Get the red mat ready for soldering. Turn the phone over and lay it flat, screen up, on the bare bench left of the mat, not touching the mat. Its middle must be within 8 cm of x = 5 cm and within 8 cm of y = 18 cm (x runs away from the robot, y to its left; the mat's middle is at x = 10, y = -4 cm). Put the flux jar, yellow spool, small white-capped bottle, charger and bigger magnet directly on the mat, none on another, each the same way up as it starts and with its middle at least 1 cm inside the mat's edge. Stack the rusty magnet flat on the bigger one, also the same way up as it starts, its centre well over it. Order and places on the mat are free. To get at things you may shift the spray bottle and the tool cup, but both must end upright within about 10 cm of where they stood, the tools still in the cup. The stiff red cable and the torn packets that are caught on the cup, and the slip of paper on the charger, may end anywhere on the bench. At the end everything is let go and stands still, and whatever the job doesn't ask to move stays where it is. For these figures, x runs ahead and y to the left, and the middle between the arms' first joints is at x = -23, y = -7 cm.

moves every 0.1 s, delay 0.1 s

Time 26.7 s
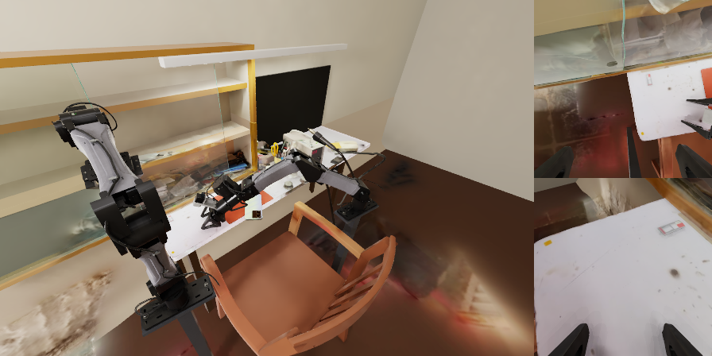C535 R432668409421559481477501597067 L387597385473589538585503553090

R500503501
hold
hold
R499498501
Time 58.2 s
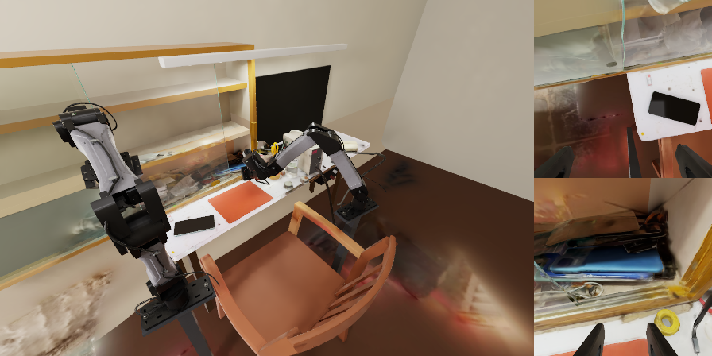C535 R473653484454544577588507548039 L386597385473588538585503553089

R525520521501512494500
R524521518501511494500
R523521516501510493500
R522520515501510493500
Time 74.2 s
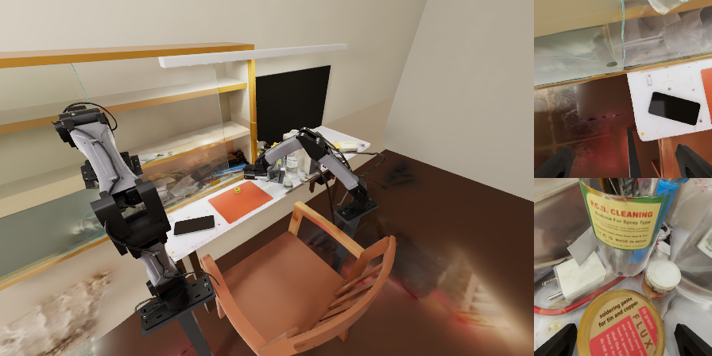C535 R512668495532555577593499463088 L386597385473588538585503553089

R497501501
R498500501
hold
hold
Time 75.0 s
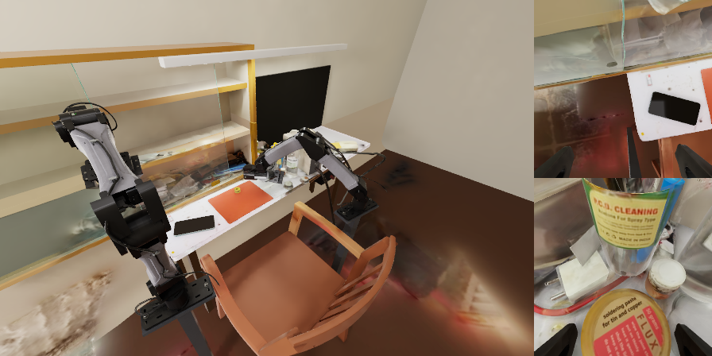C535 R512668495531556577593500463080 L386597385473588538585503553089

R501499500500500499482
R501499500500500499490
R501499500500500499490
R501499500500500499490
R501483500501500503490
R500467500502500506490
R500463498502500507490
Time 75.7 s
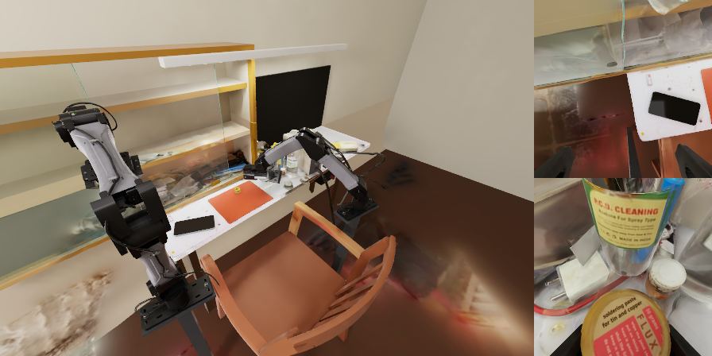C535 R511668495531556577593501463065 L386597385473588538585503553089

R499459496502499508490
R499466492502498506490
R500475488501497504490
R489482481501492501490
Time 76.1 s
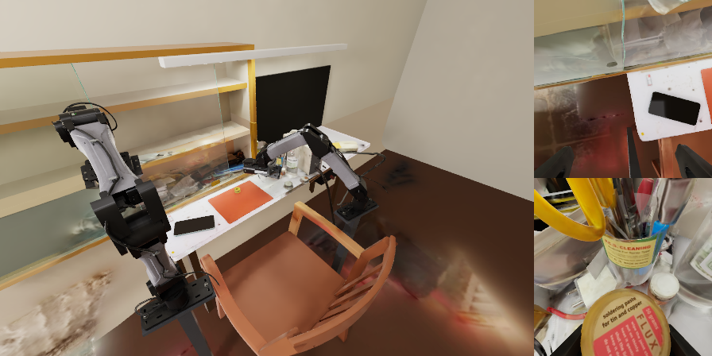C535 R510661495527556578593507463065 L386597385473588538585503553089

R476482473501487501490
R467480469501483501490
R461477468502481503490
R458474471502481504490
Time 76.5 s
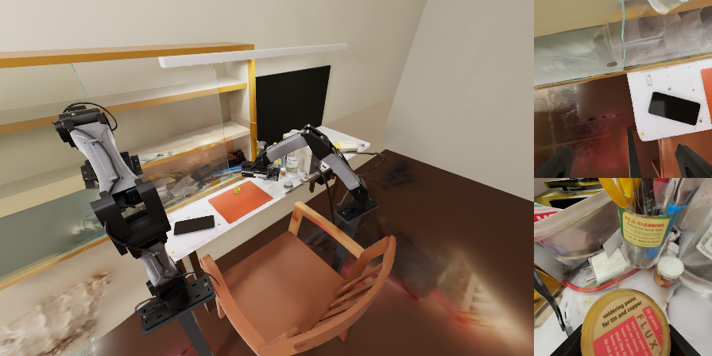C535 R505661488520556580597503474065 L386597385473588538585503553089

R458472474502482505490
R457472473502482505490
R454472471502481506490
R455475470502481507490
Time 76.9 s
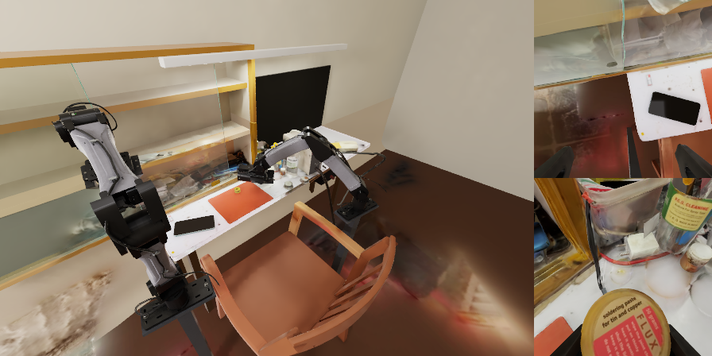C535 R496659480507556583600501492065 L386597385473588538585503553089

R454478468501481507490
R453481467501481507490
R453483468500481506490
R452486466500481506490
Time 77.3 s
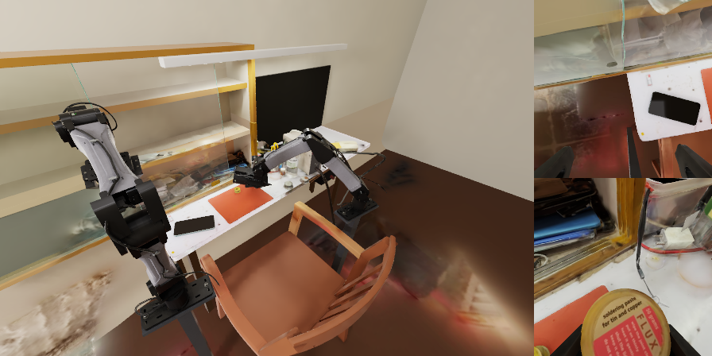C535 R486658471492555583599500510065 L386597385473588538585503553089

R451490465500480506490
R453495465500481505490
R453501464500480504490
R452503464500480503490
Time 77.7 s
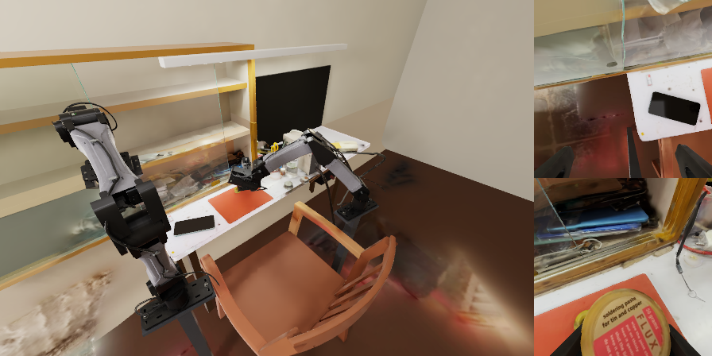C535 R475656463477555580596501528065 L386597385473588538585503553089

R453502464500480504490
R452501463499480505490
R455501465499481505490
R457500467499483506490
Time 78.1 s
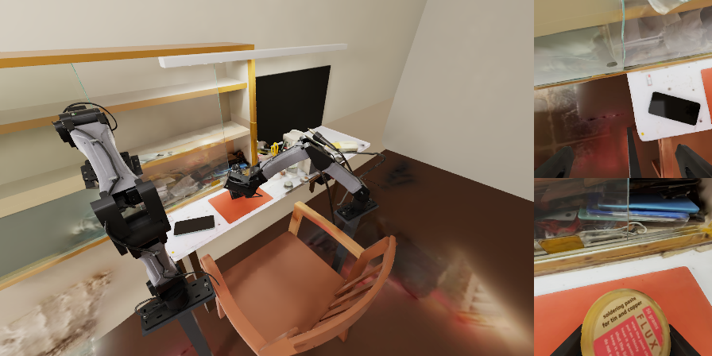C535 R465660454464556575590498544065 L386597385473588538585503553089

R462500471499485506490
R470496478499489506490
R478499483499492506490
R482501487498495506490
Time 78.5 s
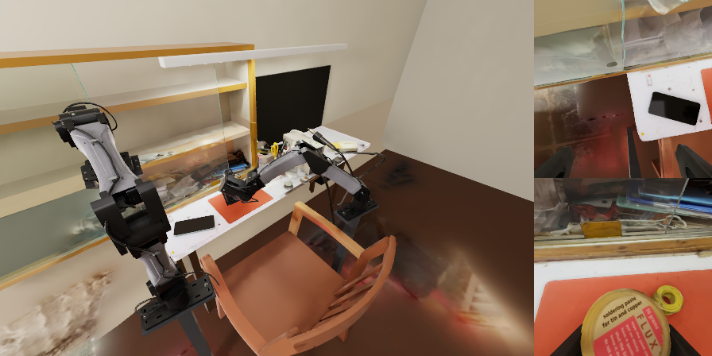C535 R458663449457557570584496554065 L386597385473588538585503553089

R484503489498496506490
R486505489498497505490
R486502489498497506490
R485500490498497506490
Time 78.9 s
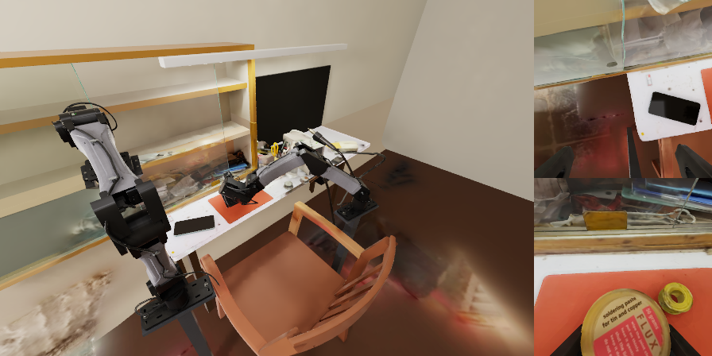C535 R457666449457557570583494556065 L386597385473588538585503553089

R485500490498497506490
R485501490498497506490
R485500490498498506490
R486500490498498506490
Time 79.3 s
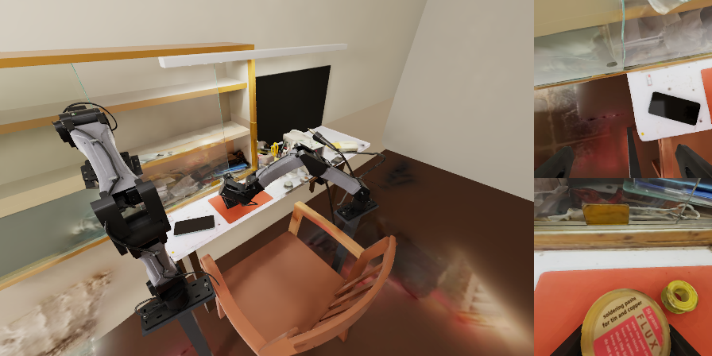C535 R457667449457557570583494556065 L386597385473588538585503553089

R487499490498498506490
R489499490498498505490
R489499490498498505490
R489499490498498505490
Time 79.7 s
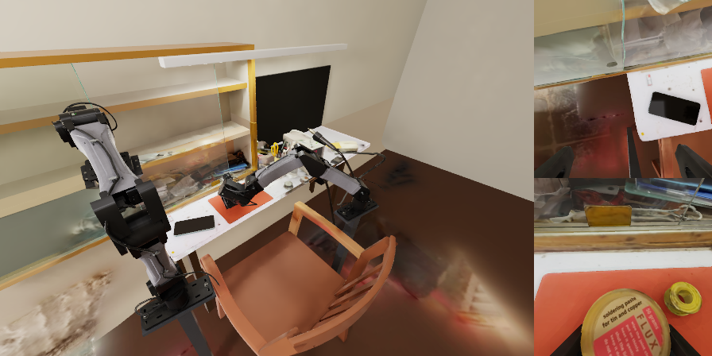C535 R456667449457557570583494556065 L386597385473588538585503553089

R491499491498498505490
R493499492498498504490
R495499494499498503490
R497499498
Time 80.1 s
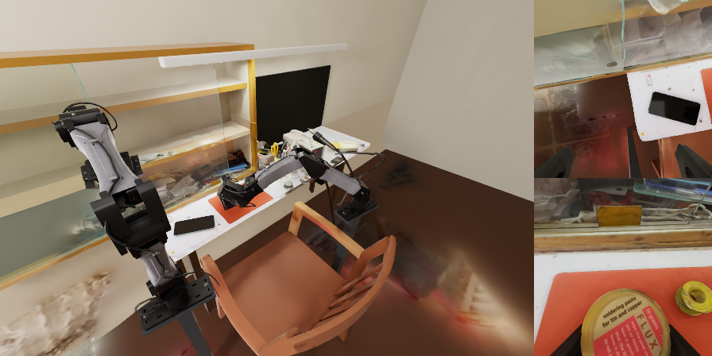C535 R454667447454557568582498557065 L386597385473588538585503553089

hold
R502500503
R503501503
R503501503
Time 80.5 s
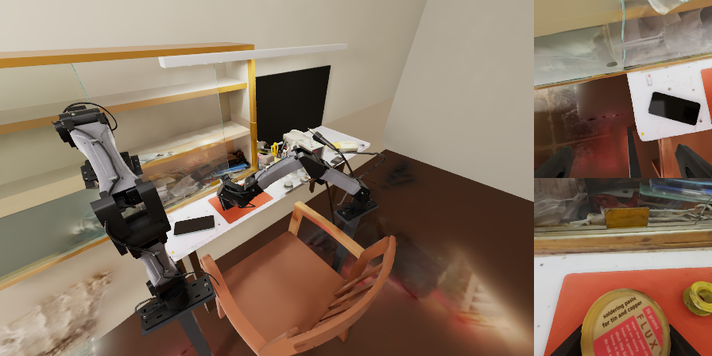C535 R453667446452556567581500558065 L386597385473588538585503553089

R503501503
R503501503
R503500503
R502500502
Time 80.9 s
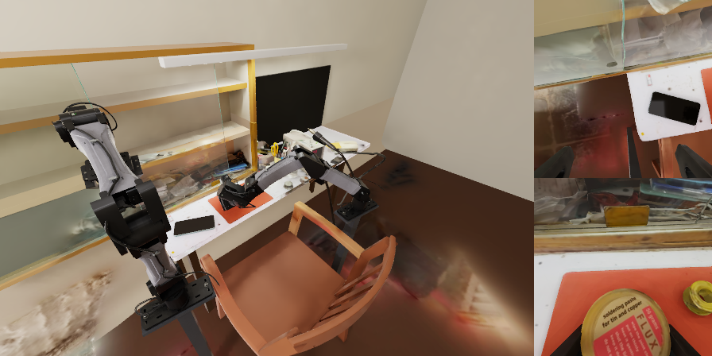C535 R453668446452556568581499558065 L386597385473588538585503553089

R501499501
R501499501
R501499501500501500525
R501499501500501500525
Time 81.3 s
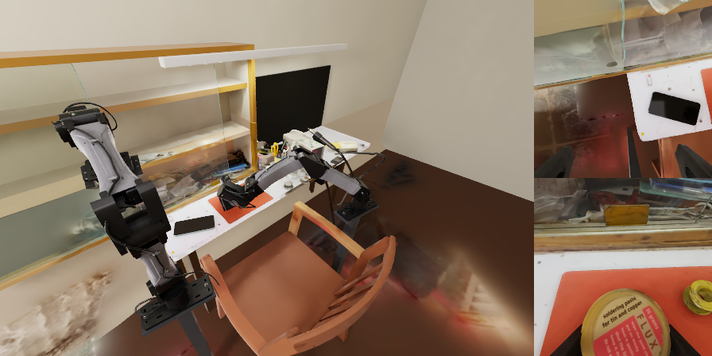C535 R453668446452556568581499558068 L386597385473588538585503553089

R501499501500501500517
R501499501
R501499501
hold
R501478500500500503500
R501457500499500507500
R501451500499500508500
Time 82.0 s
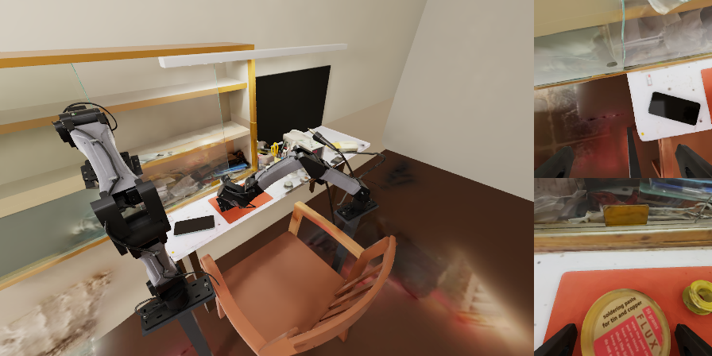C535 R454668446452556568581499558088 L386597385473588538585503553089

R499445499499500509500
R499452497499500508500
R501465497499500505500
R514475508500506503500
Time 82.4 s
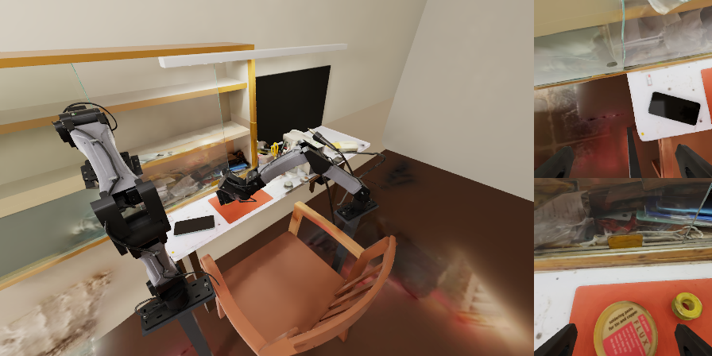C535 R453657446449554567581504558088 L386597385473588538585503553089

R525478519500512502500
R529476524500515503500
R531474528500518504500
R534474534500520505500
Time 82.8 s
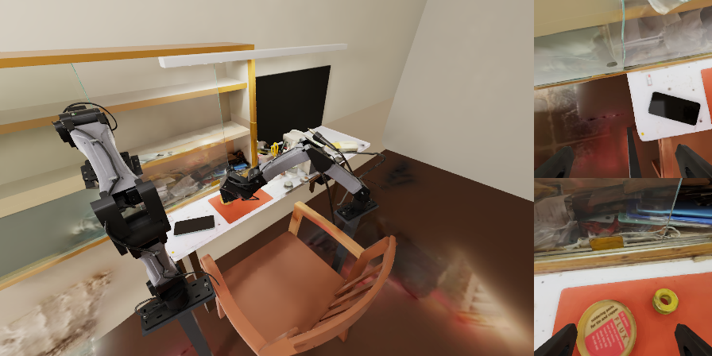C535 R459656449456553572586503551088 L386597385473588538585503553089

R535478533501520504500
R538481533501520503460
R540483533501521503460
R539484531501520502469
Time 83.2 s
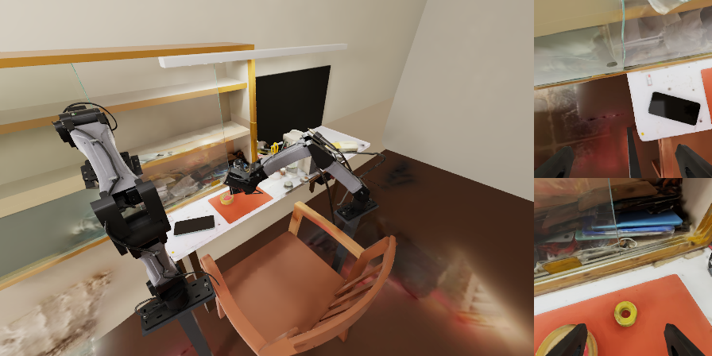C535 R468654458469552579594504534060 L386597385473588538585503553089

R541485532501520502489
R542486532502520502494
R541486531502520502500
R543487531502520502500
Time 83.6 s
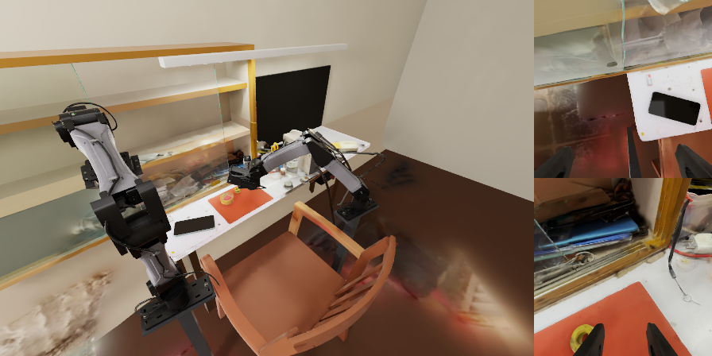C535 R478654468484551584599505515039 L386597385473588538585503553089

R544489531502520502500
R543490530502519501500
R545492529502519501500
R546494529502519500500
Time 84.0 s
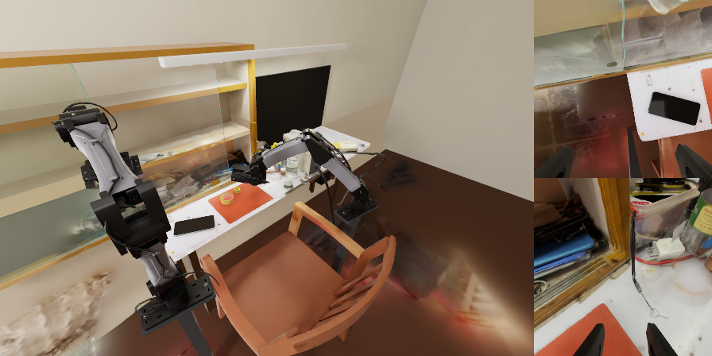C535 R488655477500551586600507496039 L386597385473588538585503553089

R547496528502519499500
R547496528502519499500
R547498528502519498500
R546500525502518497500
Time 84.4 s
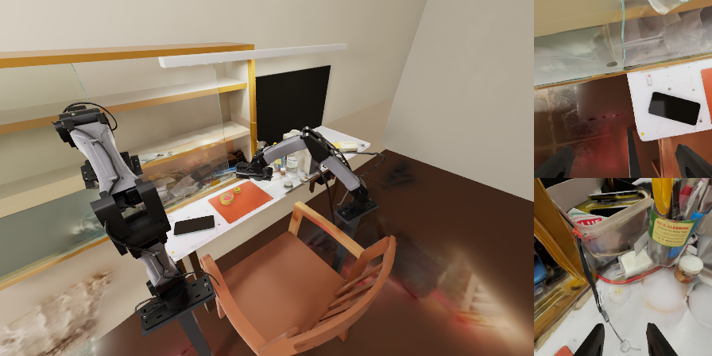C535 R499656487516550585597509477039 L386597385473588538585503553089

R537499518502514497500
R534501514502511495500
R531503511501510494500
R530504511500509494500
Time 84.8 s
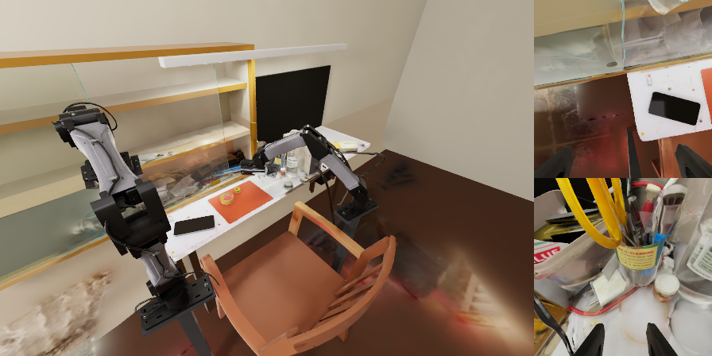C535 R508656494527550582592512463039 L386597385473588538585503553089

R527504509500508494500
R525505509500507493500
R523506506499505493500
R521506504499504492500
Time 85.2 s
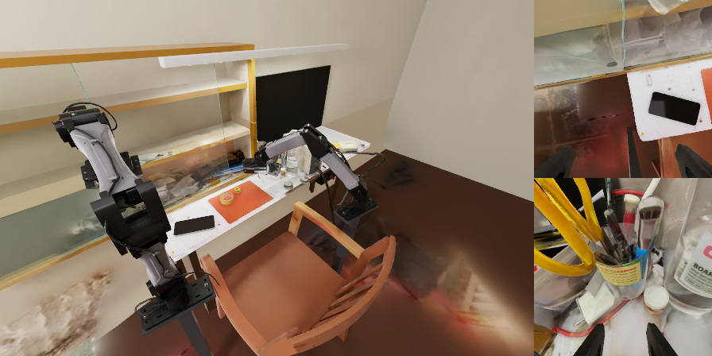C535 R513656497532549581589514456039 L386597385473588538585503553089

R520506503499504492500
R519504504499504493500
R519505504499504493500
R518505502499503492500
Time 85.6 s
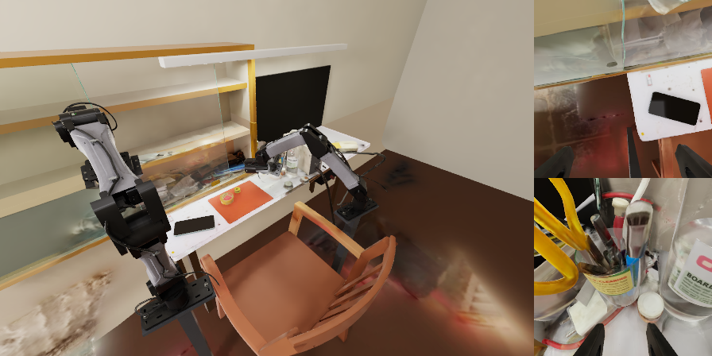C535 R515657499535549580587514453039 L386597385473588538585503553089

R516505500498502492500
R514504498498502492500
R513504498498501492500
R513504498498501492500
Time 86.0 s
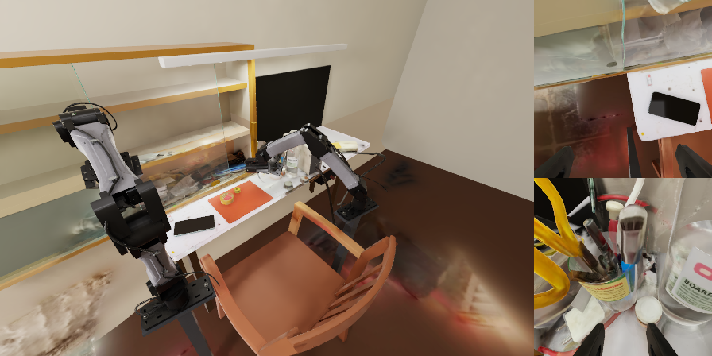C535 R516657499536549579586515451039 L386597385473588538585503553089

R512504498498501492500
R511504499498501493500
R509504499499501494500
R505502499499500496500
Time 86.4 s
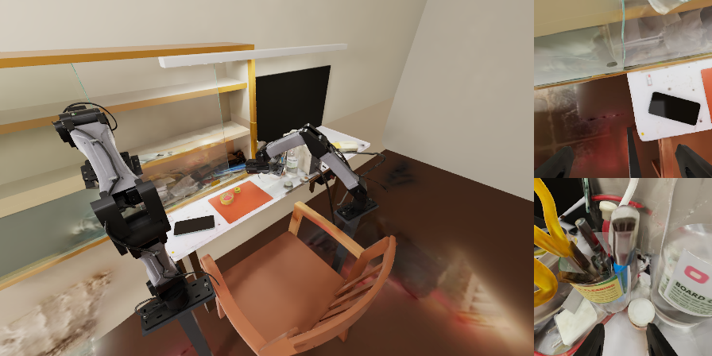C535 R518658499539549578586510451039 L386597385473588538585503553089

R502501500
R500500500
hold
hold
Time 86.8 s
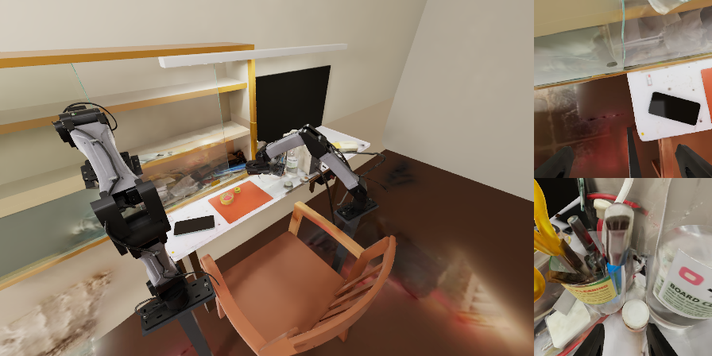C535 R519658499541548578586507450039 L386597385473588538585503553089

R504506503500501498500
R507512504500502497500
R509516505499502496500
R507512504499502497500
R504509504
R501507504500501500500
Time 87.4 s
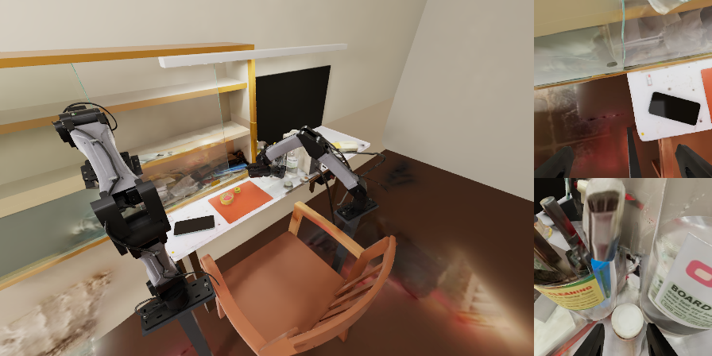C535 R522662500545547576586502448039 L386597385473588538585503553089

R501508504500501500500
R501509504500502500500
R500508504
R501507505500502500500
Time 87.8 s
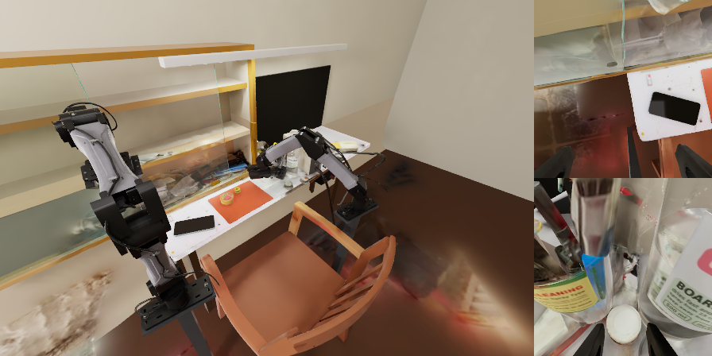C535 R524665501546546576585500448039 L386597385473588538585503553089

R501506506
R499503505
R498501504
R497500503
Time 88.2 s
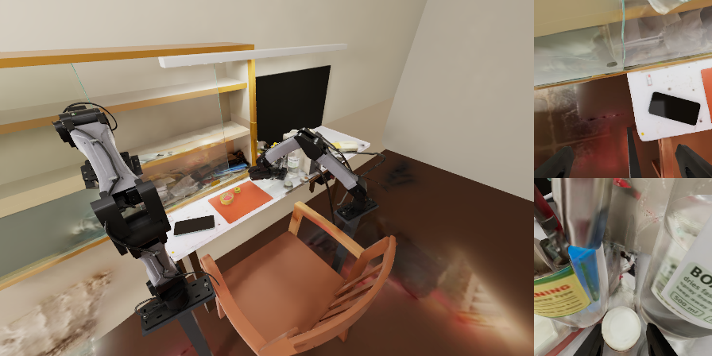C535 R525667502548546575585498447039 L386597385473588538585503553089

R497500503
R497500503
R496500503
R497500503
R496500503
R496500502
R496500501
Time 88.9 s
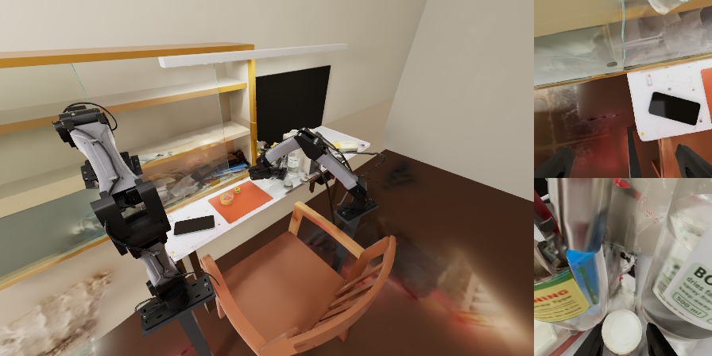C535 R525667502548546575584498446039 L386597385473588538585503553089

R497500500
R497500499
R497500499
R498500499
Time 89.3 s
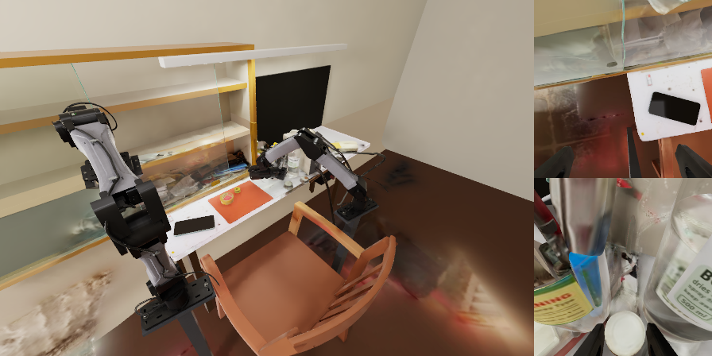C535 R525667503548546575584499446039 L386597385473588538585503553089

R498500499
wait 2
R499500500500500501481
R499500500500500501481
R500499499499500500489
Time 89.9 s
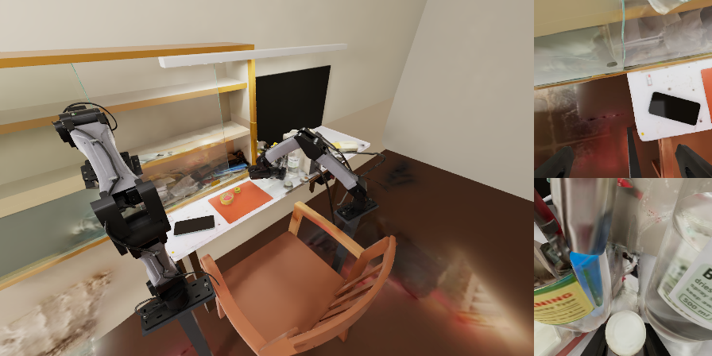C535 R524667503548546575584500446031 L386597385473588538585503553089

R500499499499500500490
R500500499499500500490
R500483500501500504490
R500467500502500507490
R497463497502499508490
R495461494502498508490
R493469489502497506490
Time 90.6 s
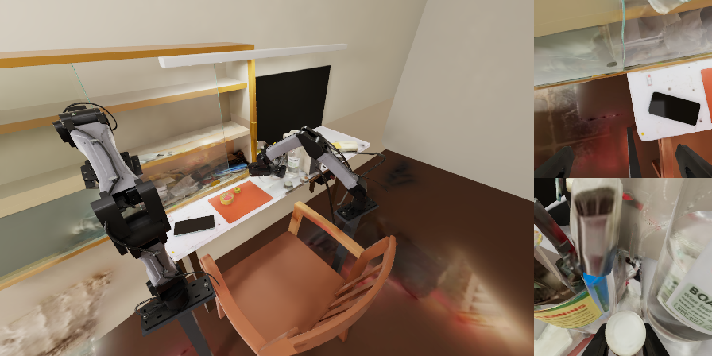C535 R523662503545547576584505446030 L386597385473588538585503553089

R490479484501495504490
R479483478501490502490
R470481475501485501490
R469480478501485501490
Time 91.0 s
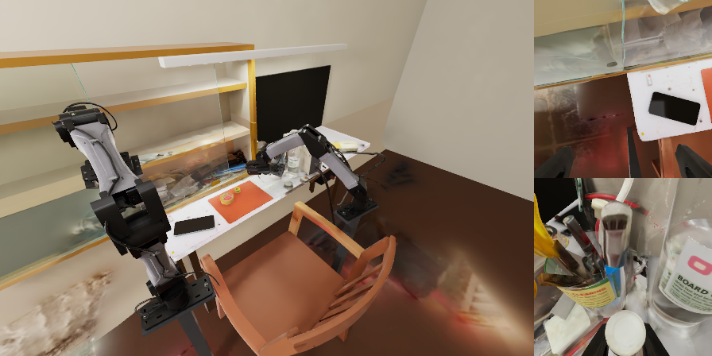C535 R518659499540548579587509451030 L386597385473588538585503553089

R465478480501482500490
R462476481502480500490
R470476487503483501490
R469476485503481500490
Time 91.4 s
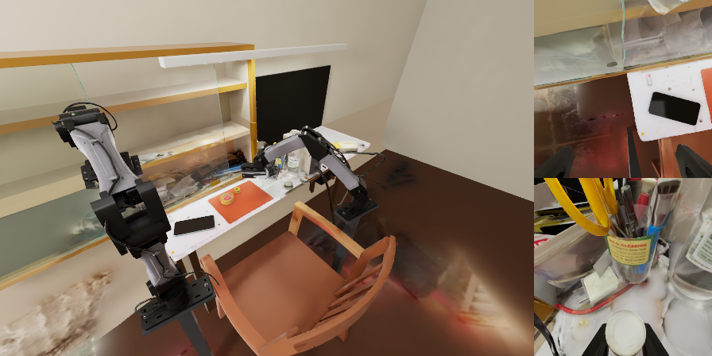C535 R508658492526549583594508466029 L386597385473588538585503553089

R468478484504479499490
R464478483504476499490
R461478481505474500490
R459477481505473501490
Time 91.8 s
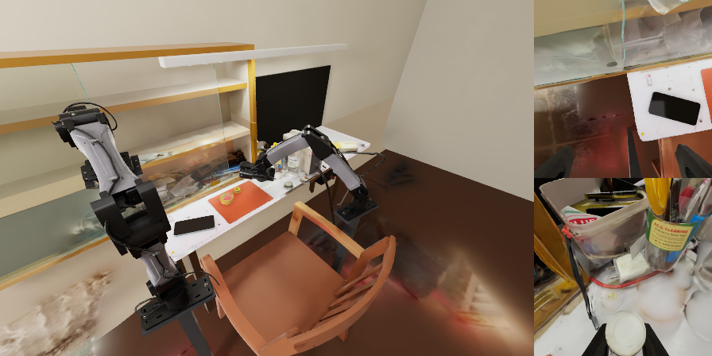C535 R499658487510549587599506486029 L386597385473588538585503553089

R458478482505474502490
R458480482504473503490
R458482481503473504490
R459485481502472504490
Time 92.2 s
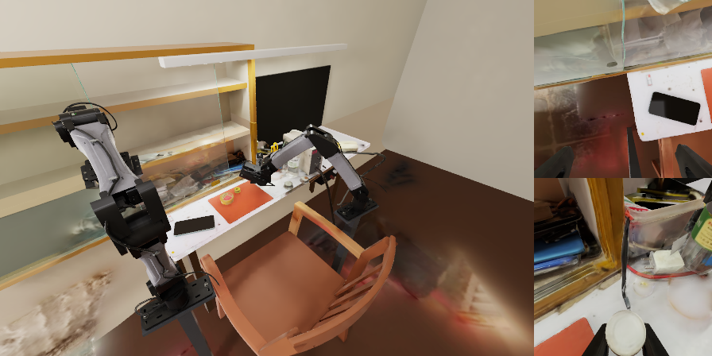C535 R491658482490547588599501510029 L386597385473588538585503553089

R459485481502472505490
R463490483502471506490
R468491486502472507490
R473487489502478508490
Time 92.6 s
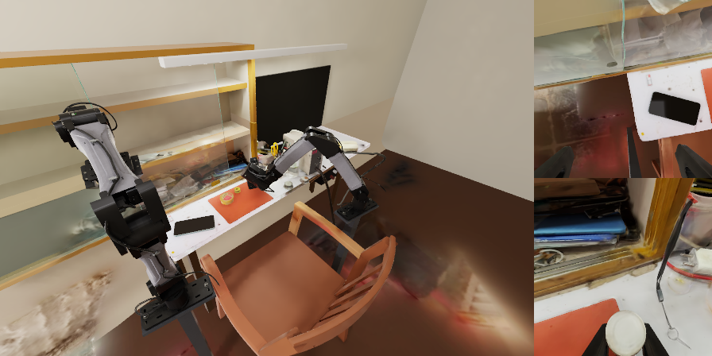C535 R483663478471548583594497534029 L386597385473588538585503553089

R477483493501485508490
R480482495501491508490
R486487497501494506490
R490491497501496505490
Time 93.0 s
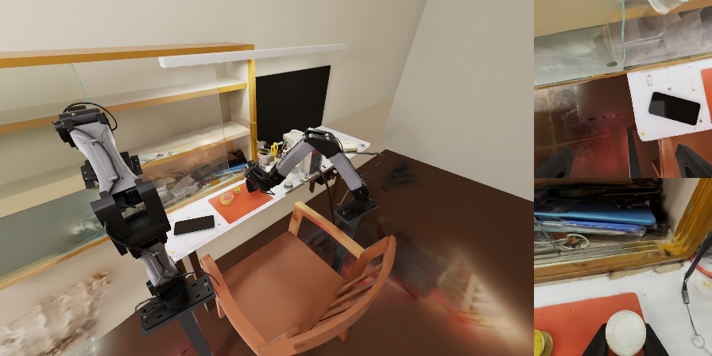C535 R480665476461549578589497546029 L386597385473588538585503553089

R491493498501496505490
R492497498500497504490
R493500499500497503490
R493504498500497503490
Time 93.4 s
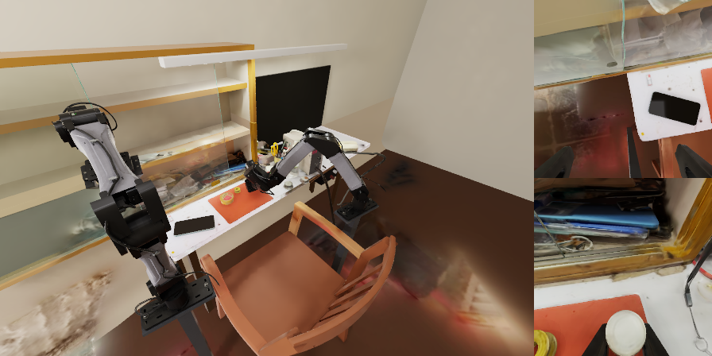C535 R479664476460548578588498547029 L386597385473588538585503553089

R493504498500497502490
R493503498500497503490
R493499499500497503490
R493498499500497503490
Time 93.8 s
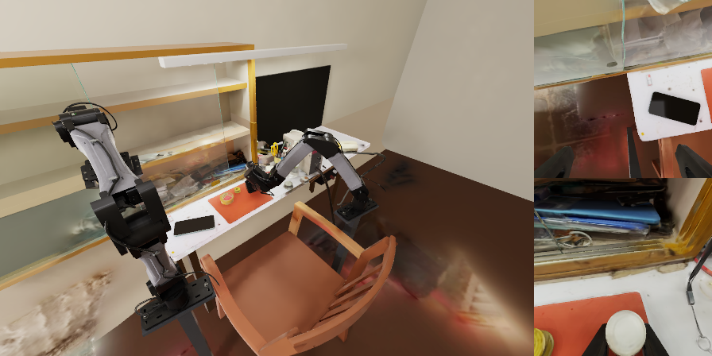C535 R479666476460549578588497547029 L386597385473588538585503553089

R493498498500497504490
R493498498500497504490
R494499498500498503490
R497500499
hold
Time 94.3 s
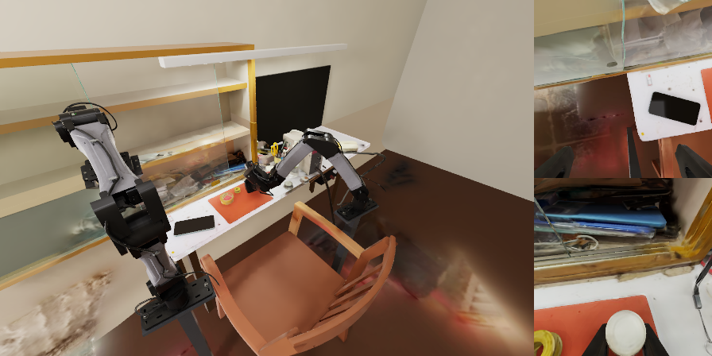C535 R477665476457548577587499549029 L386597385473588538585503553089

hold
hold
R502502500
R502502500
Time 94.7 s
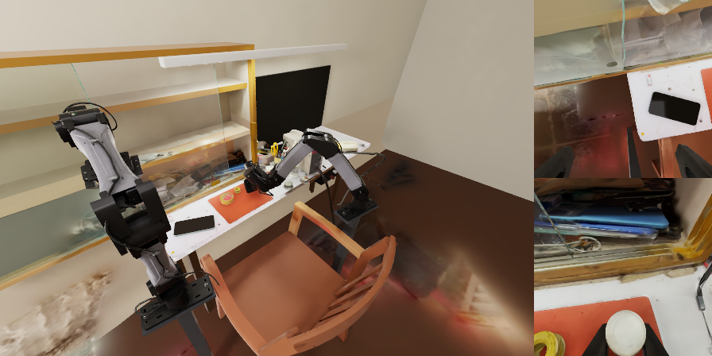C535 R477665476456547577587500549029 L386597385473588538585503553089

R502501500
hold
hold
R501500500500500500535
R501500500500500500535
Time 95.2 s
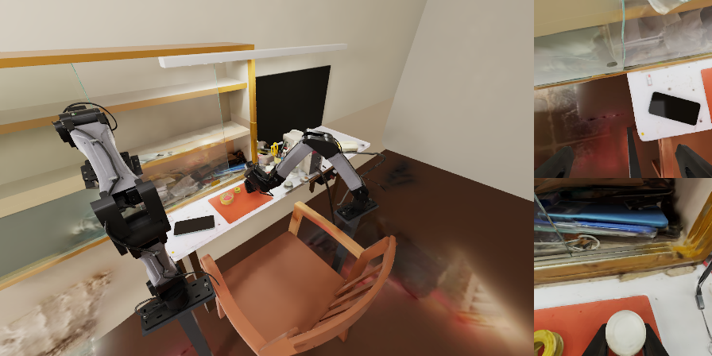C535 R477666476457547577587500549035 L386597385473588538585503553089

R500500500500500500522
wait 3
R499482500501500504500
R499465500501500507500
R500460500501500508500
